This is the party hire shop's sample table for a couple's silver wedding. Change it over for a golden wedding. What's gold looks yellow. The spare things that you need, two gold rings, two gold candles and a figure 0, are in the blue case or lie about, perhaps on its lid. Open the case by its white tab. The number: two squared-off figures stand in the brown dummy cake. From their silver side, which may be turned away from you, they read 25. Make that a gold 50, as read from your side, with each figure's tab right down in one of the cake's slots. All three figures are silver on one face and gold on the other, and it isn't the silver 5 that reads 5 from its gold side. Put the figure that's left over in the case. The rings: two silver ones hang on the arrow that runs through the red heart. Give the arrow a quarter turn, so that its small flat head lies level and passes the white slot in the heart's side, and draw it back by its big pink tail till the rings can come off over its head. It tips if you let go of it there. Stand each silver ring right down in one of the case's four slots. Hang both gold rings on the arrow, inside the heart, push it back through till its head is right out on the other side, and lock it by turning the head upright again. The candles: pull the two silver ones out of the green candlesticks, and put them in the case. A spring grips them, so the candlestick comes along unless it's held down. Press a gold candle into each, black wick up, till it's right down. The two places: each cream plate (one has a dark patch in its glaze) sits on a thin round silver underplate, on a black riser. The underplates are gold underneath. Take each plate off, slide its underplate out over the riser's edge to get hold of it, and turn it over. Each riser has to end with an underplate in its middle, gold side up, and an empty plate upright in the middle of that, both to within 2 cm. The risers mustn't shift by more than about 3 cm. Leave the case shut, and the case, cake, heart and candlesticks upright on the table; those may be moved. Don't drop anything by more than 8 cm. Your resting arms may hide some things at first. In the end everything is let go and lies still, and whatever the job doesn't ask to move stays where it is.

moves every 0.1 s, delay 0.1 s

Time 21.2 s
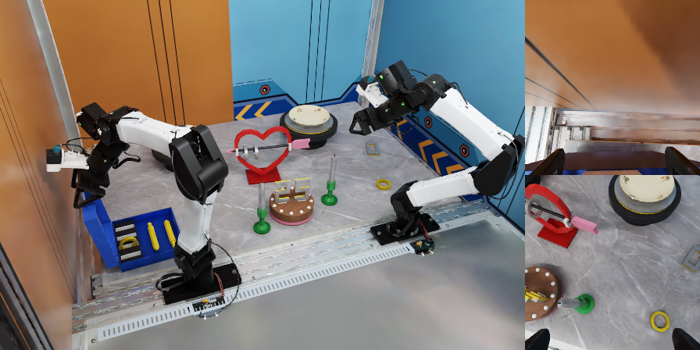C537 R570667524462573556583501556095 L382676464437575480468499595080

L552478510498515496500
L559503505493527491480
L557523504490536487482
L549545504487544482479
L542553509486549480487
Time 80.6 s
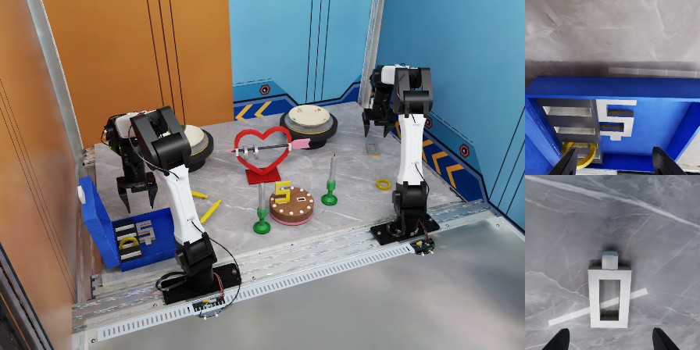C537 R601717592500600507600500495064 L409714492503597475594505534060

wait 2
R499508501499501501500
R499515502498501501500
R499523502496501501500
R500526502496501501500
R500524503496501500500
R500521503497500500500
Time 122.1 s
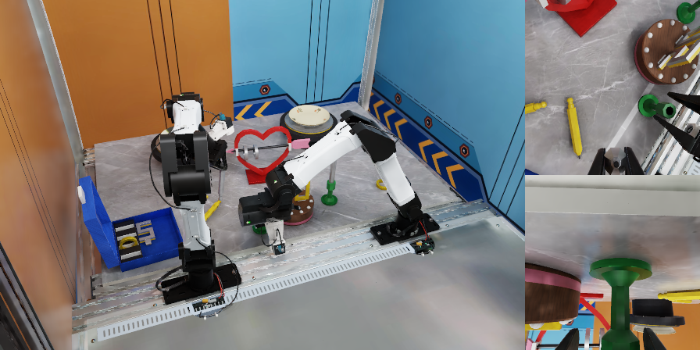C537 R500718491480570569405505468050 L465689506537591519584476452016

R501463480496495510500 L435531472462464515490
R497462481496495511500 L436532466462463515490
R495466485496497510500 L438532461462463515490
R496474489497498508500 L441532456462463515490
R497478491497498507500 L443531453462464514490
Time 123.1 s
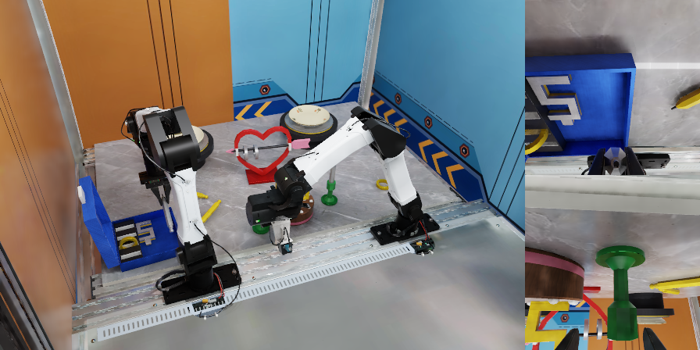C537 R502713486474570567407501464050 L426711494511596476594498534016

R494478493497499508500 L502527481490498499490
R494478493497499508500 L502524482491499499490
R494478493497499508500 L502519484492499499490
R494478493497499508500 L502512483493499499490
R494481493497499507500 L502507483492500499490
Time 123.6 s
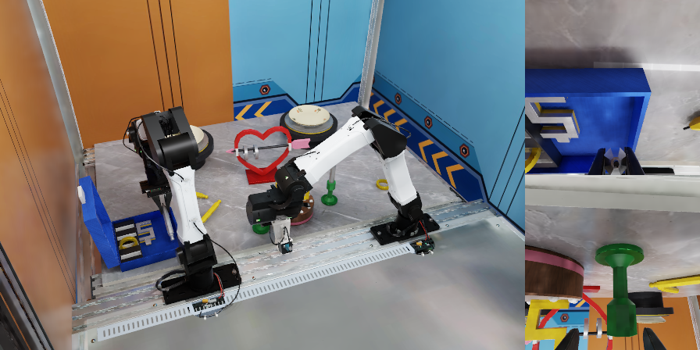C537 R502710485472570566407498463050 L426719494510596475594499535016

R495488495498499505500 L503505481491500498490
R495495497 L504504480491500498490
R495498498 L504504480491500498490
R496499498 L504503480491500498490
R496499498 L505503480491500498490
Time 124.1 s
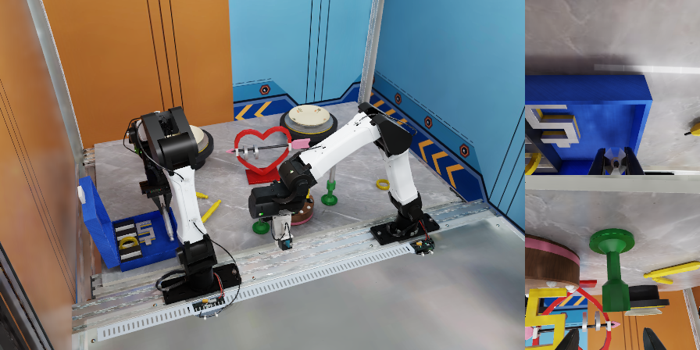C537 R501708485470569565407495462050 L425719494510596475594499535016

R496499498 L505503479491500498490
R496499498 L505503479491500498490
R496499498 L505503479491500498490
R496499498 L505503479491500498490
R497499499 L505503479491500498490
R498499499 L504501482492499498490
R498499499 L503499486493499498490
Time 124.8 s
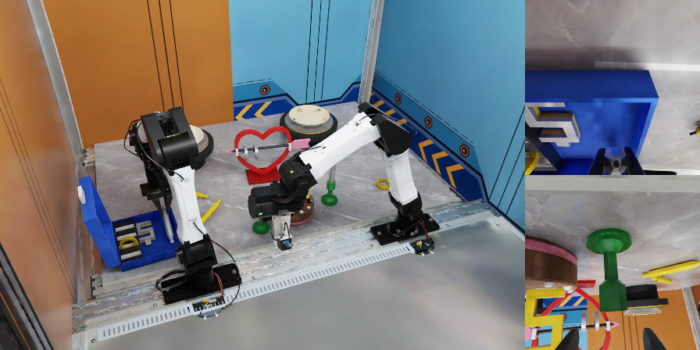C537 R501708485469569565408494462050 L426720491510595472594501535016

R498499499 L502499491495499498490
R498499499 L502500493496500498490
R498499499 L502500494497500498490
R498499499 L502499495
R498499499 L502499495
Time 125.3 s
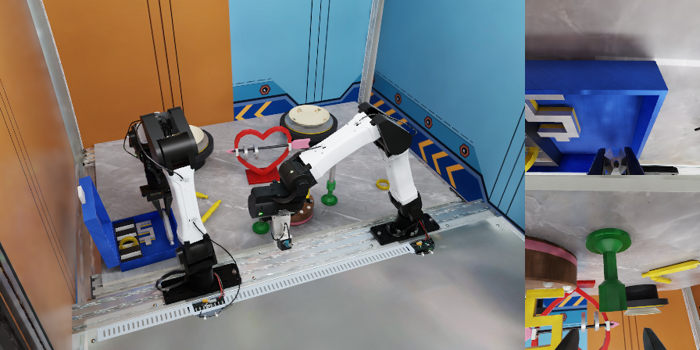C537 R501707484469569565408494462050 L426720490511595470593501536016

R498499499 L502499495
R498499499 L502499495
L502499495
L502499496
L501499497
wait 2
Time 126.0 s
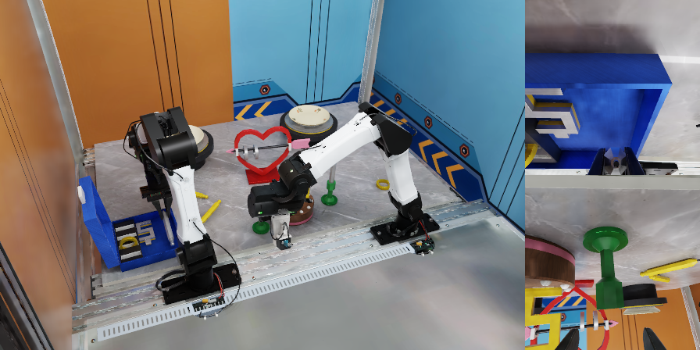C537 R500707484469569565408493462050 L426720489512594468593500536016

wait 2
R518491510500503500500 L500500500500500500517
R536481520500506501500 L500500501500500500517
R553472530500509501500 L500500501500500500515
R561468537500511502500
R563474539500513502500 L498484508508501504500
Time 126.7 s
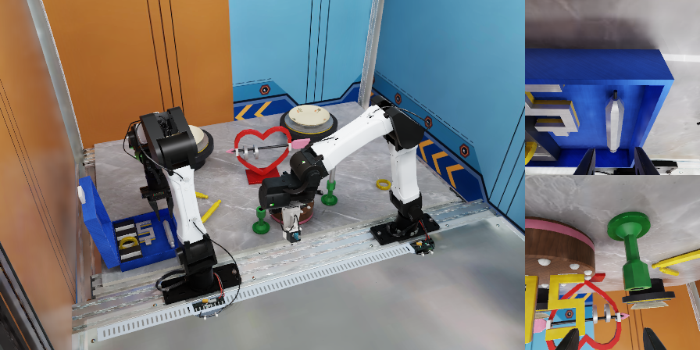C537 R511699489469569565407490466050 L427720488512594467593500536032

R566483541501514500500 L496468514515502508500
R568496541501514499500 L519463520521511503500
R568503541501513499500 L542463525525520498500
R566517540501513500500 L564472526525528491500
R561526537502513501500 L574481524523531486500
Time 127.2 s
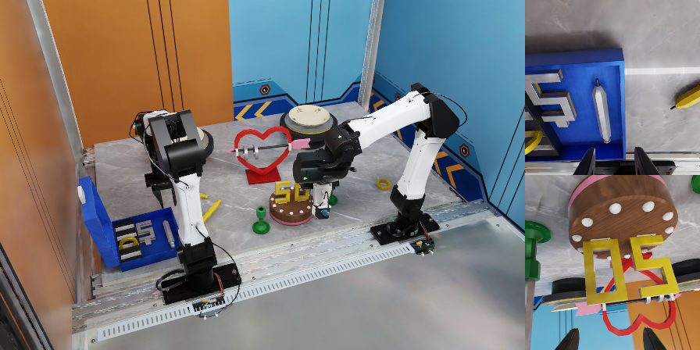C537 R537695503477569568403487480050 L436709494507599485598497520032

R547530528502510501500 L574484524523531484500
R532528521501508502500 L574482528525531484500
R517520514501506503500 L575480529527531484500
R511515511501505503500 L576479530528531483500
R508511508501504503500 L577478530528531482505
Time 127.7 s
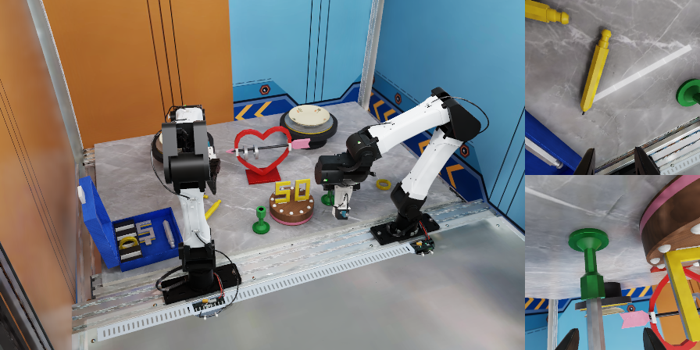C537 R551705510483569570402487488050 L467703501523597502594478472033

R508508508501503502500 L577477531528531482505
R507506507502503501500 L578476531528532481505
R505504506 L579473532529532481500
R505504505 L580471534530532480500
R506504505 L582469535530533479500
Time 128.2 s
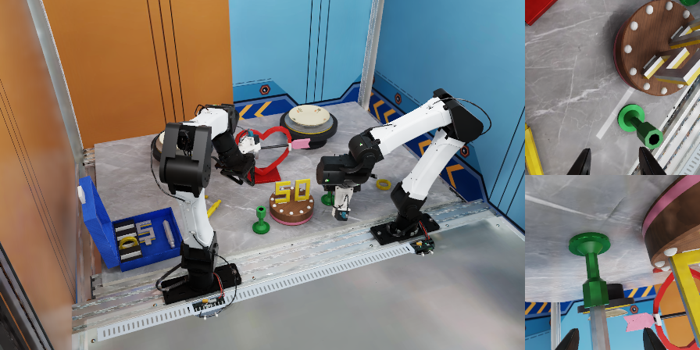C537 R551706511482569570402485489050 L493699505541591509573474436039

R506504505502502499500 L583467537530533479500
R506504505502502499500 L584465536531534478500
R506504505502502499500 L585463535531534478500
R506504505502502499500 L586461533531535477500
R506504505502502499500 L580462530529533478500
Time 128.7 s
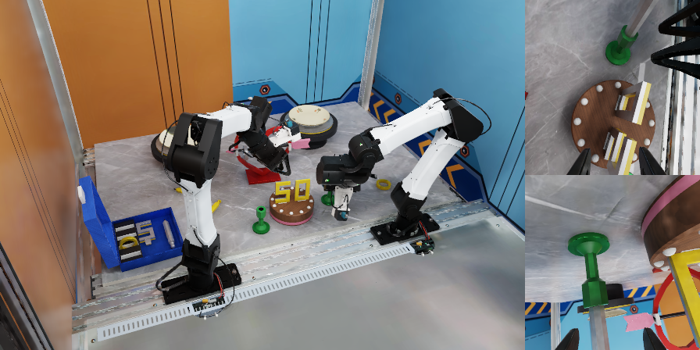C537 R551706511482569570402485489050 L522694514561579509537482409039

R505503505 L573463525528530479500
R503501504 L557466519523524482500
R502500502 L545468514520520484500
L531472510515514487500
L522476506512510489500
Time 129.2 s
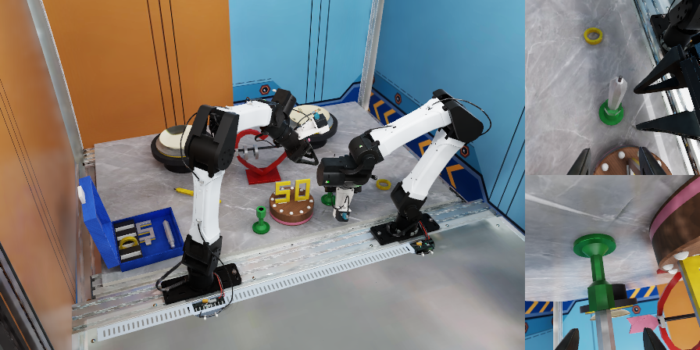C537 R552707512483569571401486490050 L540689520572569505510496401039

L516479505510507491500
L515480505509505491500
L515480505508505491500
L514481505508505491500
L514481504508504491500
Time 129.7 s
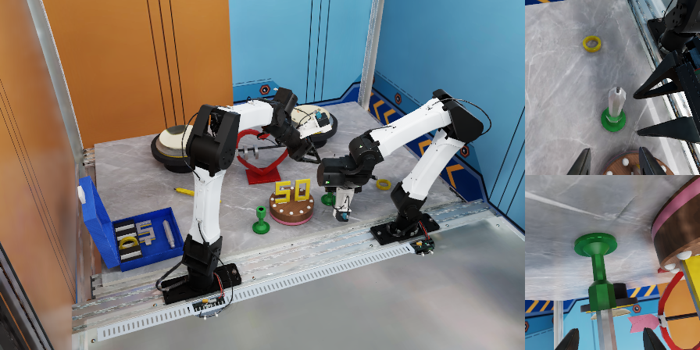C537 R552707512483568571401486490050 L540688520573568505508498400039

L514481504508504492500
L514482504507504492500
L513482504507504492500
L512482504507504492500
L513482504507504492500
L513482503507504492500
L513482503507504492500
L513482503507504492500
L513482504507504492500
L513482504507504492500
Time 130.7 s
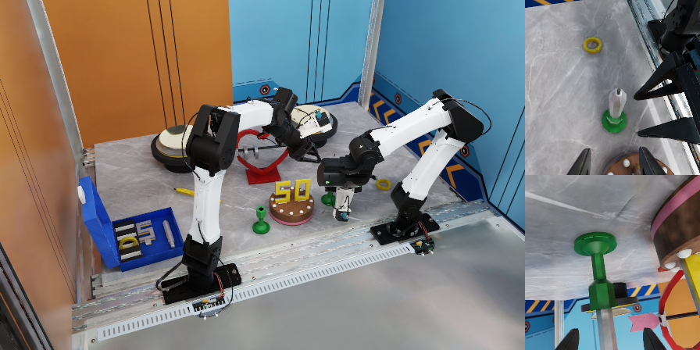C537 R552707512483568571401486491050 L541688520574567505508499400039

L511483504506504493500
L510485504506503494500
L510485504506503494500
L509485504506503494500
L509485504506503494500
L509485504506503494500
L510485504506503494500
L510485504506503494500
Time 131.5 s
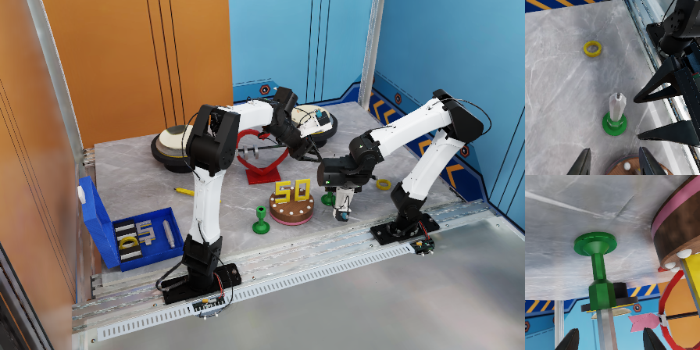C537 R552707512483568571401486491050 L542687520575566505507500400039

L508486504505503495500
L507488503505502495500
L507489503505502496500
L506490502504502496500
L506491502504502497500
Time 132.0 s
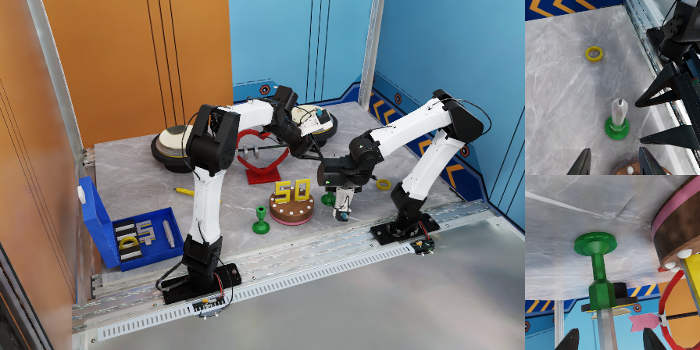C537 R552707512484568571401486491050 L542686521576565505506501400039

L506491501504502496500
R500505505500502497500 L513494502504503496500
R500510511500504494500 L520496502504505496500
R499515516499506492500 L525502502503506497500
R497518516499506491500 L527506502502507498500
R495517514498504492500 L524508501501506498500
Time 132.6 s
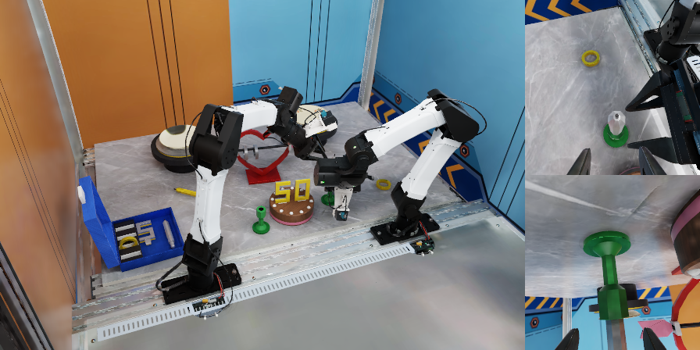C537 R555711518497568573400495500050 L548689520576565501501501400039

R492516512498503493500 L522508501500505499500
R491511509498502496500 L517505500500504498500
R489508505498501498500 L515501501501504498500
R488503502 L510498501501503498500
R489501500 L508495501501502497500
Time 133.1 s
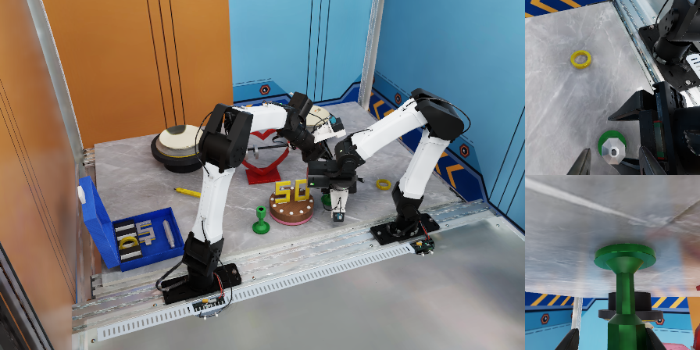C537 R556715521505568573400502504050 L553693520575566498498499400039

R490500499498498501500 L506495500501502498500
R491500499 L505496499501502498500
R491500499 L505496500501502498500
R491500499 L505496500501502498500
R492500499 L505496500501502498500
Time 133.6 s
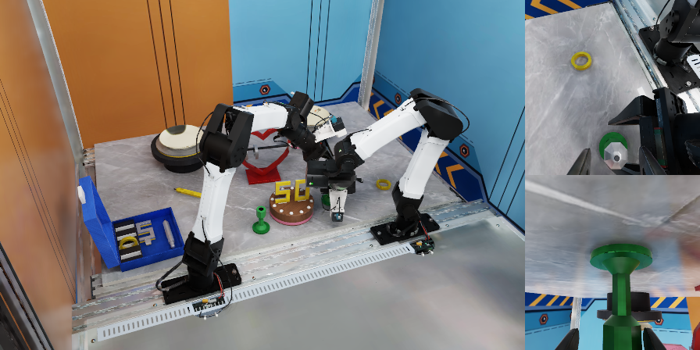C537 R555715521504568573400502504050 L553692520575566498498499400039

R492500498 L505496500501502498500
R493501498 L505497500501502498500
R494501498 L505497500501502498500
R494501498 L505497500501501498500
R494501498 L505497500501501497500
R494501499 L505497500501501497500
R494501498 L505497500501501498500
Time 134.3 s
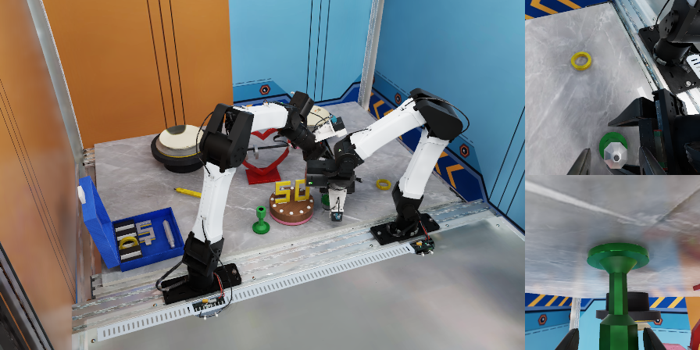C537 R554715521503569572400502503050 L553692520575566498498499400039

R495501499 L505497500501501498500
R496500499 L505497500501501498500
R497500499 L505497500501501498500
R497500499 L505497500501501498500
R497501499 L504497500
R497501499 L504497501
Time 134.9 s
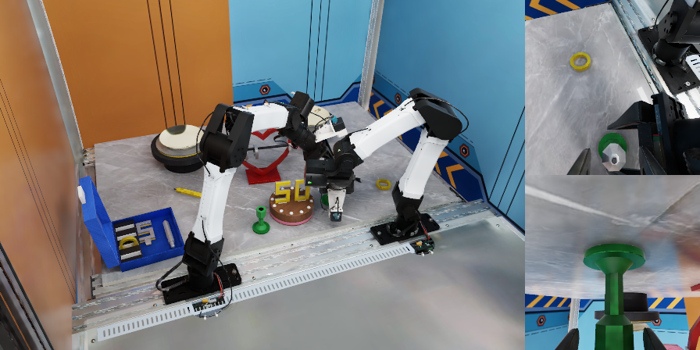C537 R554715521503569572400501503050 L553692520575566497497499400039

R497501499 L502498502
R497501499 L502498502
R497501499 L502498502
R497500499 L502498502
R498500500 L502498502
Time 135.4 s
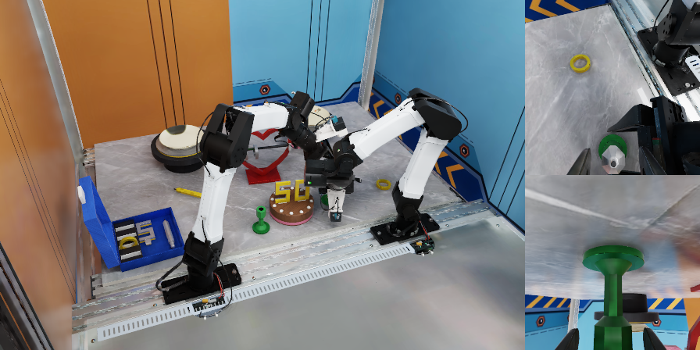C537 R553715521503569572400502503050 L553692520576565497497500400039

L502498502
L502498502
L501498501
L501498501
hold
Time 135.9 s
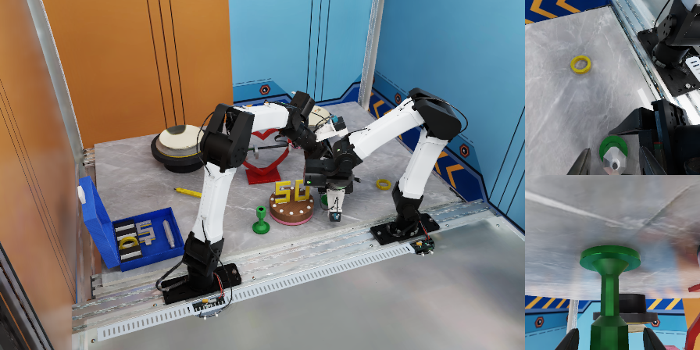C537 R553715521503570572400501502050 L554692520576565497497500400039

hold
R500500500500501500460 L500499500500500499461
R500500500500501500460 L500499501500500499461
R500500500500501500470 L500500500500500499485
R500500500500500500476 L500500500500500500486
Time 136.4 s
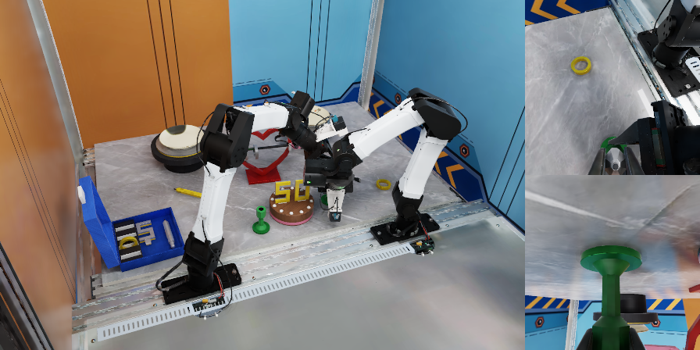C537 R553715521503570572400502502026 L554691520576565497497500400015

R500500499500500500476 L500500500500500500486
R500500500500500500476
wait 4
R500501500 L500495500
R500502500 L500491499
R500502500 L500488499
R500502500 L500489499
R501502500 L500487500
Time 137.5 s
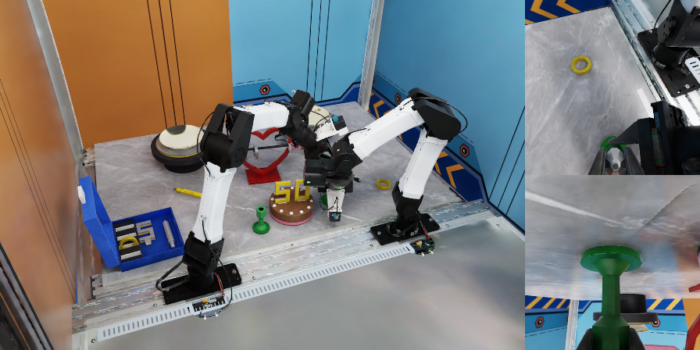C537 R553716521502570572400501502026 L554691520575566497497499400015

R501502500 L500484499
R502502499 L500481499
R502502499 L500479499
R502502499 L500483499
R502502500 L500487498
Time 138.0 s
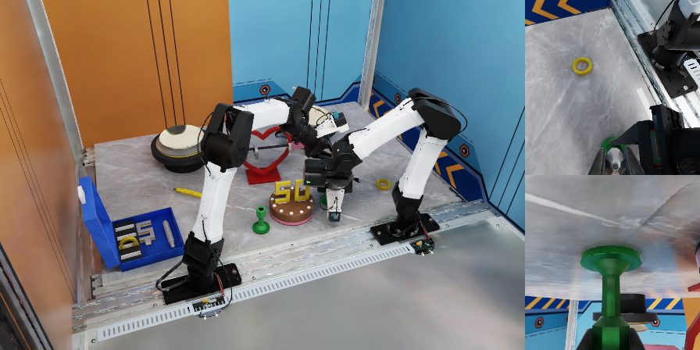C537 R553716521502570572400501502026 L554688520575566497497499400015

R502502500 L500490498
R502502499 L500490498
R502502499 L500490498
R502502499 L500490498
R502502499 L500490498
R502502499 L500490498
R502502500 L500491499
R502502500 L500492499
R502502500 L500492499
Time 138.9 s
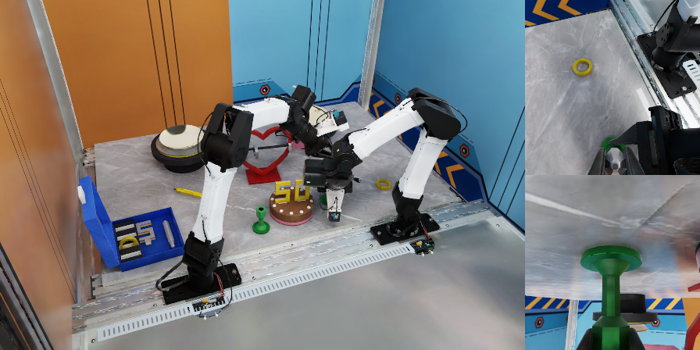C537 R553716521502570572400501502026 L554687520575566497497499400016

R502502500 L499493499
R502502500 L499494499
R502502499 L499494498
R502502499 L499495498
R502502500 L499495499
R502502500 L499496499
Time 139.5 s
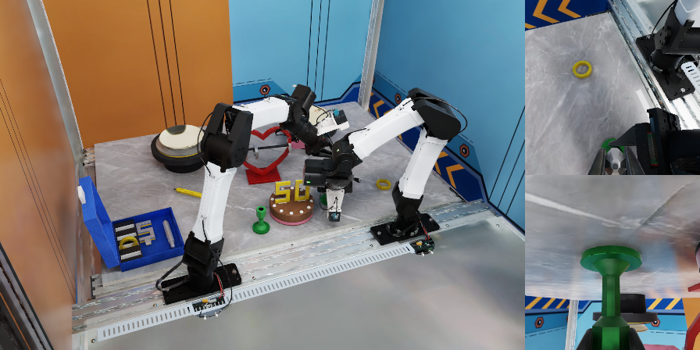C537 R553716521502570572400501502026 L554687520576565497496499400016

R502502500 L499496500
R502502500 L499496500
R502502500 L499496500
R502502499 L499496500
R502502499 L499496500
R502502500 L499497500
R502502500 L499497500
R502502500
R502502500
R502502500
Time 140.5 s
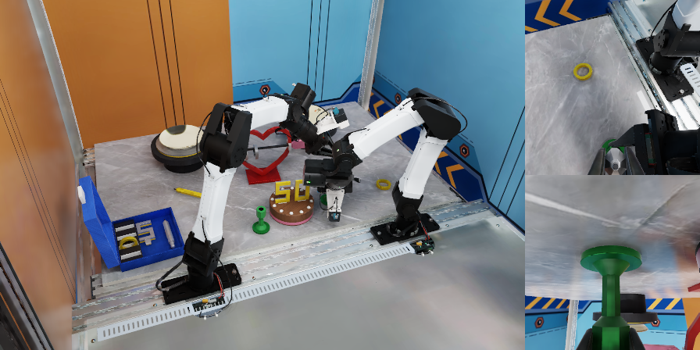C537 R553716521502570572400501502026 L554685520577564497496500400016

R502502499
R502502499
R502502500
R502502500
R502502500 L495491500
R502502499 L491481500
R502502500 L468480499
R502502500 L445484499
R502502500499501500526 L426493500498498502490
R502502499500500500526 L421504497495499503490
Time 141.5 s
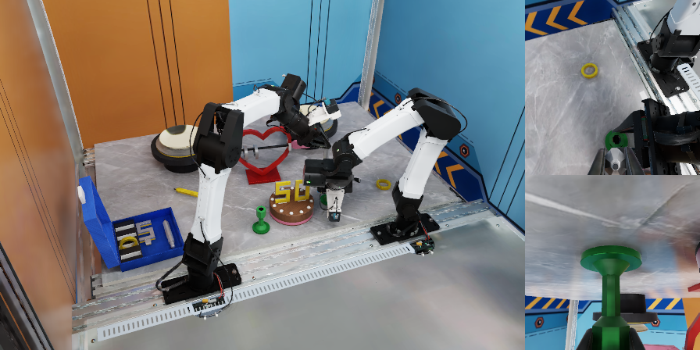C537 R553716521502570572400501502029 L541676522577563503501503400016

R502502499500500500521 L425513492492499505490
R502501500 L427518489489499506490
R502488490500497506500 L427521487486494507490
R501474479500492513500 L427522486483490508490
R516466478499498517500 L429527481477481512490
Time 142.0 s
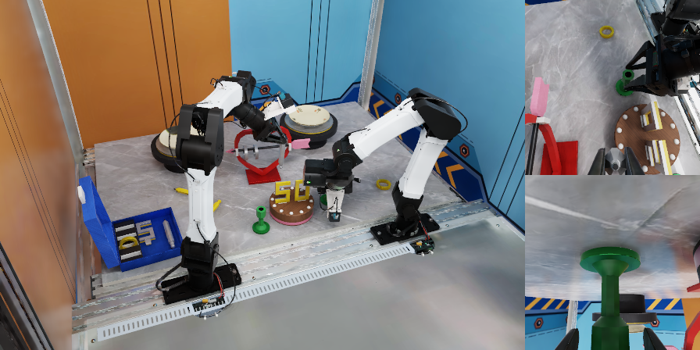C537 R552713519497570572400497499050 L509677525572569507514496401016

R532465483496507518500 L431533478471474515490
R552473495493521515500 L433542470465466520490
R564478499490529513500 L434546466460459522490
R570475501488537515500 L433548461458455524490
R571470501487542519500 L432547458458453525490
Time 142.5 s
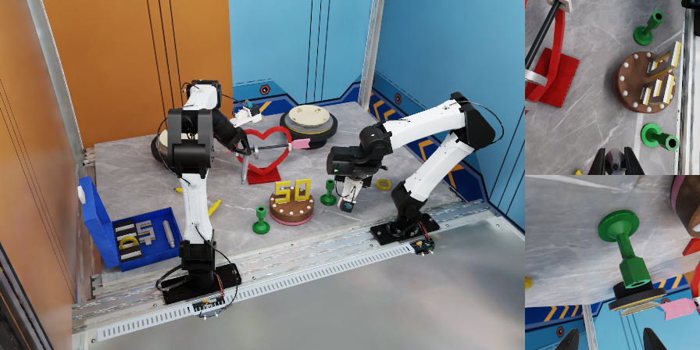C537 R566701514492573567406472519050 L484688520553584509555473421016

R570467501486549523500 L430544455459453524490
R569467500486553525500 L430541452461455524490
R561471499486555527509 L429537451463458523490
R553475497487555528509 L429533449464461522490
R539483497489554530510 L429530448465464520490
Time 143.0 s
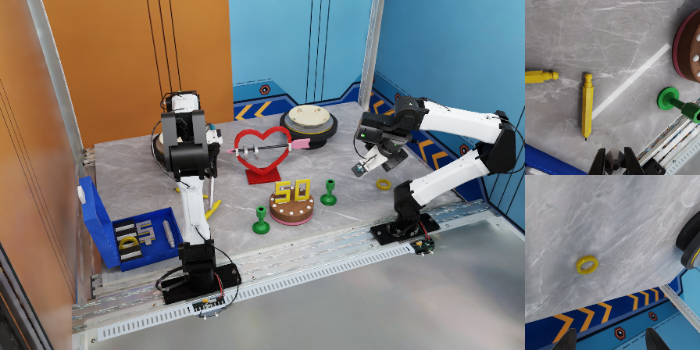C537 R590688515506583556455452576058 L456700508528596498593473476016

R528488498491552531505 L430530447465466518490
R515497501493551533508 L431531445464468516490
R506502505496550535506 L433531444464470514490
R497511512500549537509 L447528450469477511490
R492518519504549538506 L461524457473484508490
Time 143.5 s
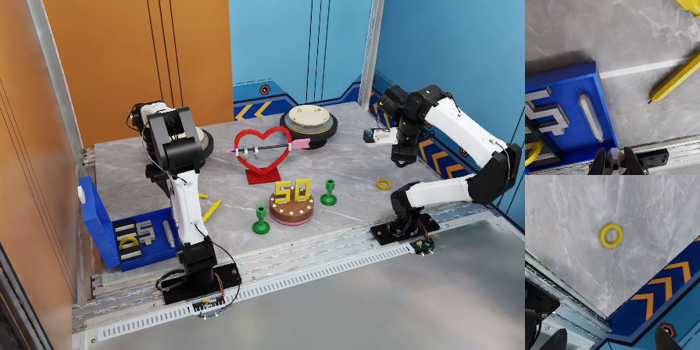C537 R601689515512591539544460580072 L425709494513597478596494528016

R489532525506548536500 L481523469480492504490
R488540531508547535500 L493525476484496501490
R488541534511543532500 L499529480487499499490
R490537537513539529500 L500532480487499498490
R491526535514531523500 L501530481488500498490
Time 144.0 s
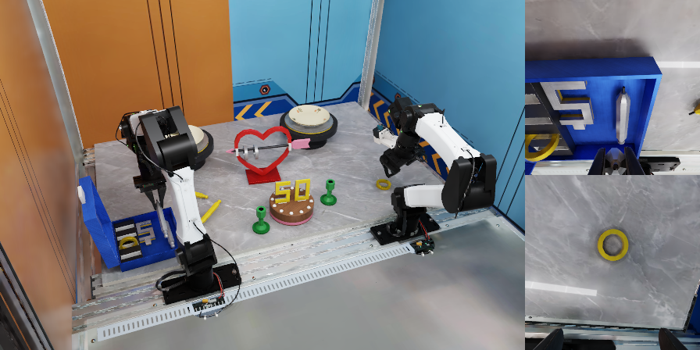C537 R600707521504594534588480543074 L422715492511596473594499533016

R492519534514524518500 L501526482488500498490
R493515531513519515500 L501520482489500498490
R495516529511517513500 L501516482489500498490
R497514526510515512500 L502514480488500497490
R497512525510514511500 L503512479488500497490
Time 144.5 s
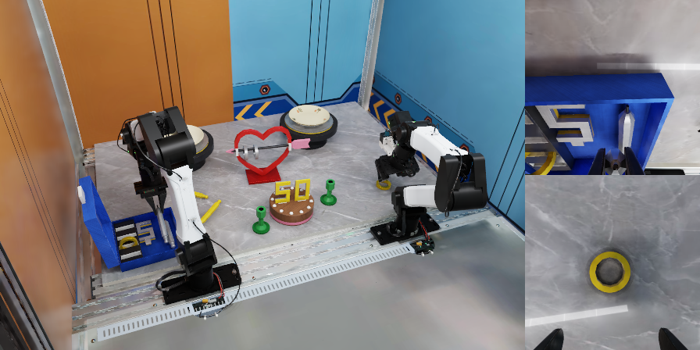C537 R599718527500592539598492519074 L421719493510596474594499533016

R497507522510511509500 L504512478487500497490
R496503519509508507500 L504511478488500497490
R497498516508505505500 L504511478487500497490
R497496513507504504500 L504511478487500497490
R498496510506503503500 L504511478487500497490
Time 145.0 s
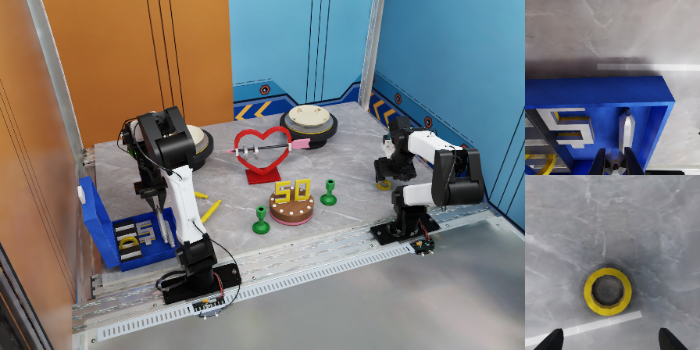C537 R599721531499590543599497510074 L421719493510596474594499533016

R498496509505502503500 L504511478487500497490
R498497508505501502500 L504511478487500497490
R498497507505501502500 L505508479489500497490
R498497507505501502500 L504503484492500497490
R498497507505501502500 L502500491496499498490
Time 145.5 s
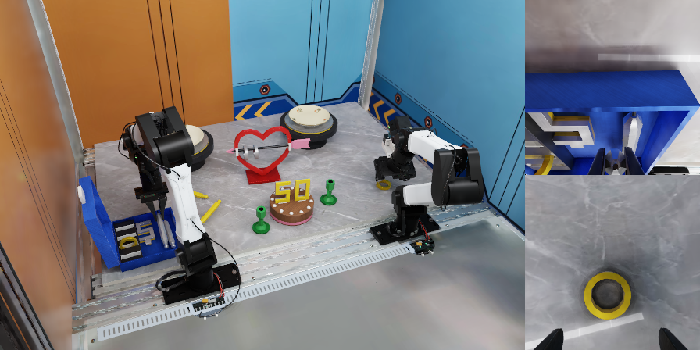C537 R599721532499590543600497509074 L422722489511593466594500533016

R498496507505501502500 L501499495
R498496507505501502500 L502499495
R498496507505501502500 L502499495
R498496507505501502500 L502499495
R498496507505501502500 L502499495
R498497506504501502500 L502499495
